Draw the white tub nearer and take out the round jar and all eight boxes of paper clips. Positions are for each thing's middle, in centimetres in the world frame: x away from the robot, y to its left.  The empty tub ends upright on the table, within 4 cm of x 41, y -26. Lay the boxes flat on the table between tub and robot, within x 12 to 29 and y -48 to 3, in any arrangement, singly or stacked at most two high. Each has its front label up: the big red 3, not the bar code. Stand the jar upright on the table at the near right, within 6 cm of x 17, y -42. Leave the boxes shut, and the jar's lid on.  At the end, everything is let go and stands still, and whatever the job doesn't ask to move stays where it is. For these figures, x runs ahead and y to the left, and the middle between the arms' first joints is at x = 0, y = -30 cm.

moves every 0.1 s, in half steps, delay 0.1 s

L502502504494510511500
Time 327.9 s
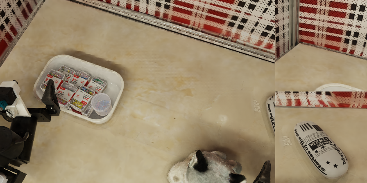C565 R587668276539521589592496460091 L432658332505500600599491495091

L503506507489520522500
L505506511484530530500
L515508511480538536500
L524514512477544540500
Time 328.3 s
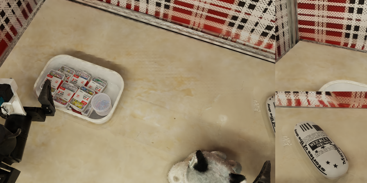C565 R587668276539521589592496460091 L430658333511505599599498490091

L530522509475546540500
L529530508472546542500
L528530504472546542500
L525524503474546541500
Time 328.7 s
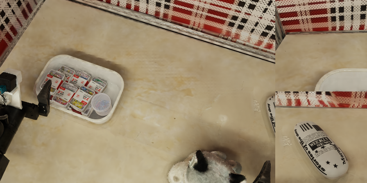C565 R587668276539521589592496460091 L431659336526518595595513472091

L522520500475546538500
L521520498475546538500
L520520496475546538500
L519518494475546538500
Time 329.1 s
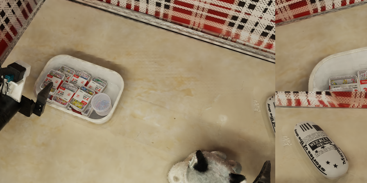C565 R587668276539521589592496460091 L432660339539537585583527451091

L517522493475546538500
L514530492472544537500
L511534489472544537500
L511530489472544537500
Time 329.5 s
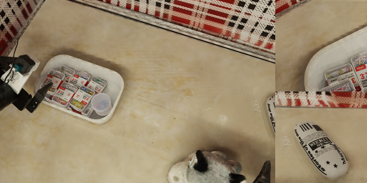C565 R587668276539521589592496460091 L433661341545550574568534436091

L510526487472544537500
L510522487472544537500
L508524484471544535500
L508524482471544535500
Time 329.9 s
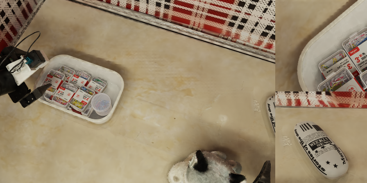C565 R587668276539521589592496460091 L434662343546566560548538421091

L504526479471542535500
L502524480471540535500
L504524479470540538500
L502522480470540538500
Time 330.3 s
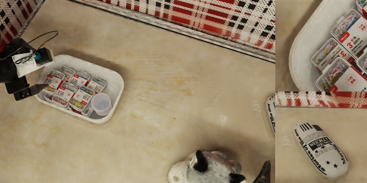C565 R587668276539521589592496460091 L434664345542580542524535409091

L499522477470540538500
L496522474468540539500
L496522474468540539500
L496520474467540541500
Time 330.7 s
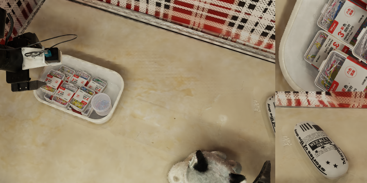C565 R587668276539521589592496460091 L435666348533591527501528404091

L495520472466540540500
L492518469466538540500
L489518468465538540500
L486516467465538542500
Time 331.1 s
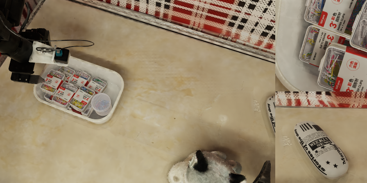C565 R587668276539521589592496460091 L436667350521597516481520404091

L486516467465538542500
L486512460469528530500
L485510459473518519500
L484506457479510511500
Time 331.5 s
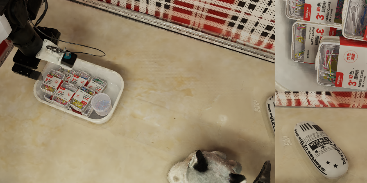C565 R587668276539521589592496460091 L436669351505600504464506407091

L488502466483506507500
L492502471485504506500
L493502473486502503500
L495502478488502503500
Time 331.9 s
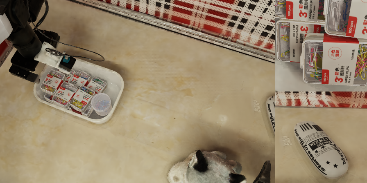C565 R587668276539521589592496460091 L435669349503600502462503407091

L498504484490502502500
L500502489494500500500
L500502494
hold
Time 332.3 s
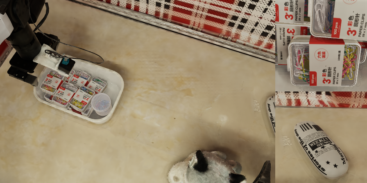C565 R587668276539521589592496460091 L434669346502600497462498408091

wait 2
L515514500499502492500
L528530499498502484500
L533552497496502480500
L534564499498504479500
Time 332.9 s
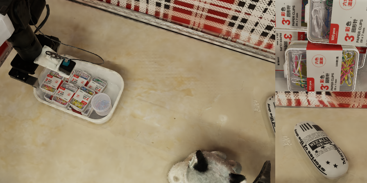C565 R587668276539521589592496460091 L436673345505600494461496408091

L528560504502502484500
L521552509505502487500
L516540513507502491500
L513532512507502491500
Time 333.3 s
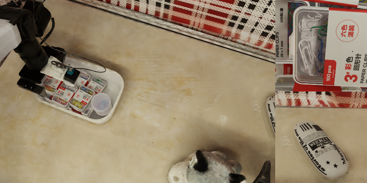C565 R587668276539521589592496460091 L437683343509599491461495408091

L513522510506502493500
L510516504504500494500
L508510503502500495494
L507508501500500496494
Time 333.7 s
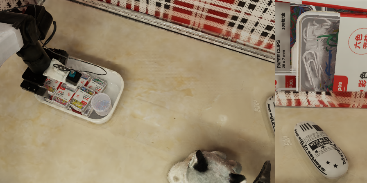C565 R587668276539521589592496460091 L438685344510599493460497408090

L505506502501500497462
L505506502501500497465
L504506498498500496482
L503504492497500497483
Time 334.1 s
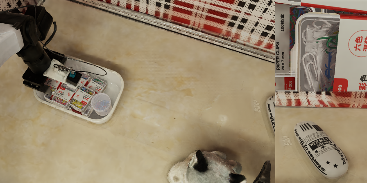C565 R587668276539521589592496460091 L438685344510599493460497408068

L503480486495500498483
L500454478491500499483
L502412484493500499490
L505376496500500496490
L505384474507500495490
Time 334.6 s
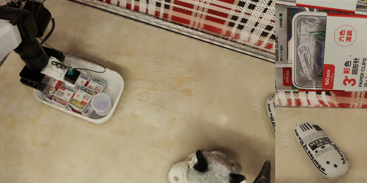C565 R587668276539521589592496460091 L438675345510599493460498408068

L503412438505500496490
L500450405
L503462402
L504474410507498495490
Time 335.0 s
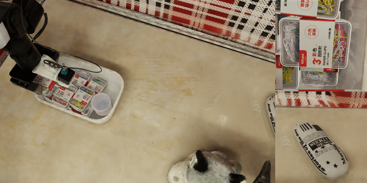C565 R587668276539521589592496460091 L437669335510599491459496409068

L505484422510496494490
L505490427512496493490
L506492435514496492490
L508500436514496492490
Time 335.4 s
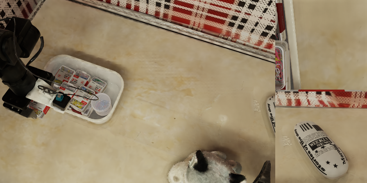C565 R587668276539521589592496460091 L436669318509599489458494409068

L510510440516496491490
L512516445514496492490
L512532465514496492490
L512550482514494492490
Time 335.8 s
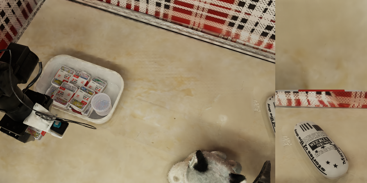C565 R587668276539521589592496460091 L436673304510599491457496410068

L511562491514494492490
L513568499512494493490
L513566510512496493490
L512554513510496494490
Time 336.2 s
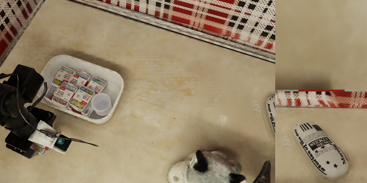C565 R587668276539521589592496460091 L435686300510599491458496409068

L510548509507496495490
L509530507505496496490
L509516505503496497490
L507502501501496497518
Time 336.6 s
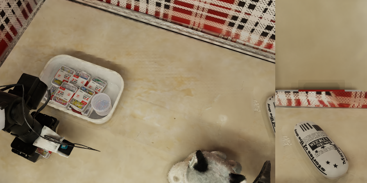C565 R587668276539521589592496460091 L436692300510599492459497409068

L503500492497498499518
L500470485494498500515
L497442477491498499500
L506398498497498499500
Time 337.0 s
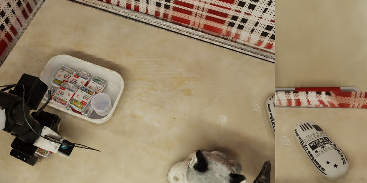C565 R587668276539521589592496460091 L435691299509599490459494409085

L515364522507498495500
L535364548509502496500
L548384558504504500500
L553432556497506503500
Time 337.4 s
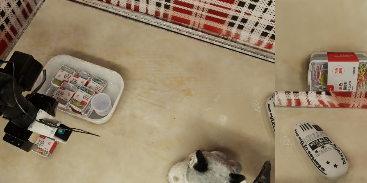C565 R587668276539521589592496460091 L439672307511599496457501410085

L547474552490504508500
L539494549489504511500
L537494554496504510500
L536488557499504509500
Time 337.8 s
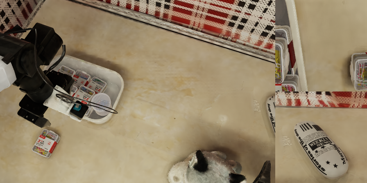C565 R587668276539521589592496460091 L449668318509599493453498412085

L530488548500502506500
L524490538500502506500
L513494521499500507500
L509494516
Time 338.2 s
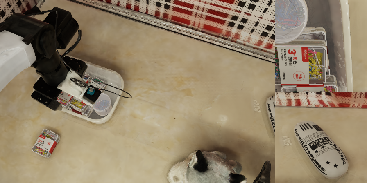C565 R587668276539521589592496460091 L455667327507600494450498414085

L509494516502500504500
L509494518
L509496516
L509496516
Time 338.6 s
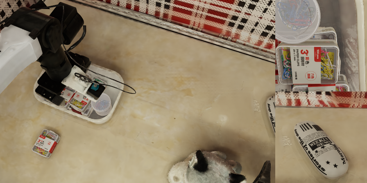C565 R587668276539521589592496460091 L457666330507600494449498414085

L509496516503500503500
L509496516
L508496514
L505496511
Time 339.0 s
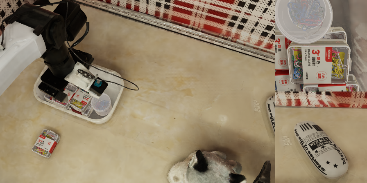C565 R587668276539521589592496460091 L458666332506600495449499414085

L502496506
hold
L499496503
hold
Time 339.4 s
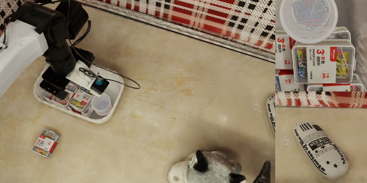C565 R587668276539521589592496460091 L458666333506600495449499414085

hold
hold
hold
hold
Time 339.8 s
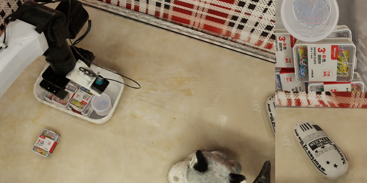C565 R587668276539521589592496460091 L458666333506600495449499414085

hold
hold
L508524503500500496500
L516550507501500493500
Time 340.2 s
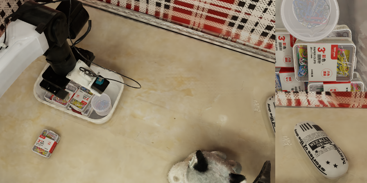C565 R587668276539521589592496460091 L458666333505600495449499414085

L517576504501500491500
L517588500500500489500
L518572501502500488500
L517554504504500488500
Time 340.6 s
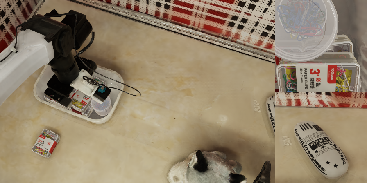C565 R587668276539521589592496460091 L458679331505600492449495414085

L516538508506500489500
L513532505504500490500
L513524505504500490500
L514518507504500490500
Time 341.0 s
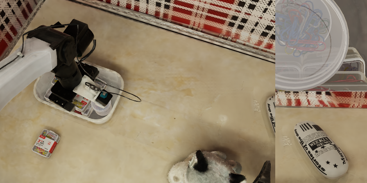C565 R587668276539521589592496460091 L459684332506600494449498414085

L513512505503500492500
L512510504503500492500
L508510499501500493500
L507512495500500494500
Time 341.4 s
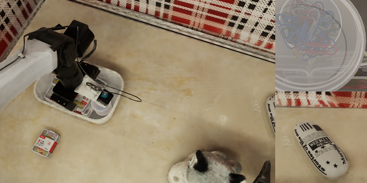C565 R587668276539521589592496460091 L460685333508600496449501414085

L507510495498500494465
L507506495498500494465
L505504491498500494481
L504504488494500496483
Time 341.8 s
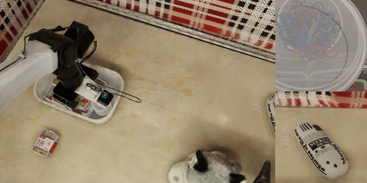C565 R587668276539521589592496460091 L460686333508600496449501414068

L499480481492500497483
L496454476488500498483
L498412479490500497490
L503378486494500496490
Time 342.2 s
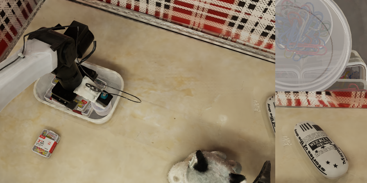C565 R587668276539521589592496460091 L459681332506600493449497414068

L502376473500500494490
L496388454501500493490
L488432418500502494490
L485456405501500493490
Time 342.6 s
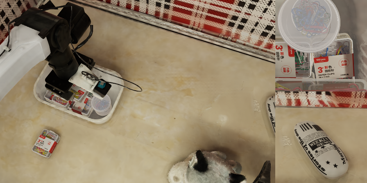C565 R587668276539521589592496460091 L459668331507600495449499414068

L485480409503500492490
L490492422505500491490
L494500431508498488490
L493502429508498488490
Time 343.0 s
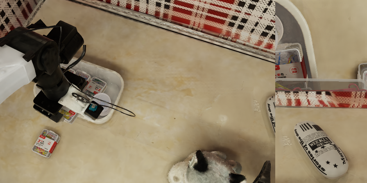C565 R587668276539521589592496460091 L455667315505600492449496414068

L495508431510498487490
L500516435512498487490
L501524444510498487490
L504542462510498487490
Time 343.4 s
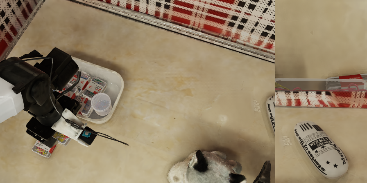C565 R587668276539521589592496460091 L452670302505600493448496414068

L508556477510498487490
L511566485510498487490
L512570493508498488490
L513570501508498488490
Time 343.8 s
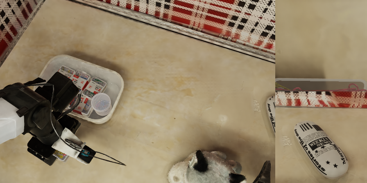C565 R587668276539521589592496460091 L450683294505600492449495414068

L513560505506498489490
L510554503503500492490
L506534500501500493490
L506518498501500493490
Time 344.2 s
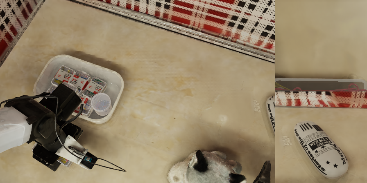C565 R587668276539521589592496460091 L450691294505600492449496414068

L504506494500500494518
L499502487496500495518
L496474484495500498514
L495446483495500498500
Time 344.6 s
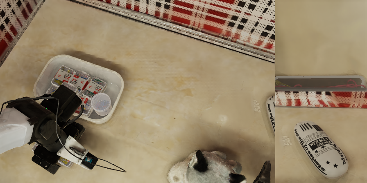C565 R587668276539521589592496460091 L450692294505600492449496414084

L505400496498500496500
L516364513503502492500
L534364542506508493500
L543386558504512498500
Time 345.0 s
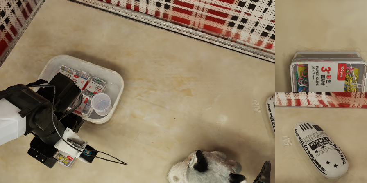C565 R587668276539521589592496460091 L453674299508600496449501414084

L543436558498516505494
L537478554493518509494
L529498551492520512500
L517498530495516509500
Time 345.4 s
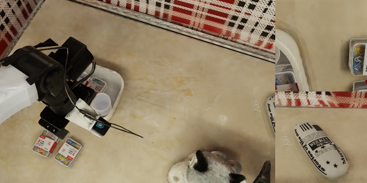C565 R587668276539521589592496460091 L462667311506600496444499417079

L519492536499516507500
L521488535499516507500
L527488545500516506500
L522496538499514507500
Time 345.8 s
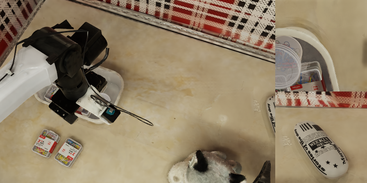C565 R587668276539521589592496460091 L468665320503600496440499420079

L512498525499514507495
L508496519500512504495
L505496513501510502500
L505496511501508502500
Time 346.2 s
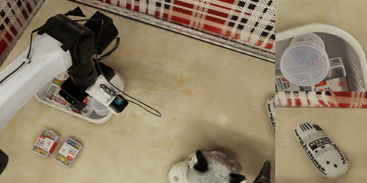C565 R587668276539521589592496460091 L470665325501600497437498422075

L507498512500508500500
L507500512500508500500
L507500512500508500500
L506500510501508502500
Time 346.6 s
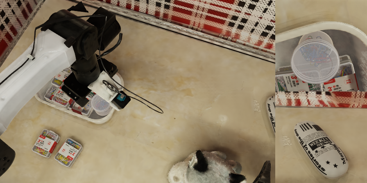C565 R587668276539521589592496460091 L472665327501600497436499423075

L503500507501506502500
L501500502500506500500
hold
hold
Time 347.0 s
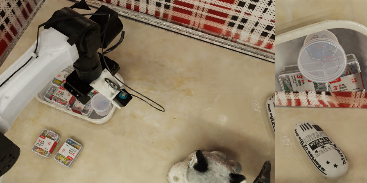C565 R587668276539521589592496460091 L473665328501600498435499424075

hold
L507522506501496497500
L516544513501486493500
L518572512501478493500
L520588511501472491500
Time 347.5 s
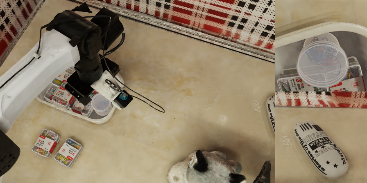C565 R587668276539521589592496460091 L473669328501600497437498423075

L520566511503476490500
L520556511504484488500
L518554512506490489500
L512560502503492490500
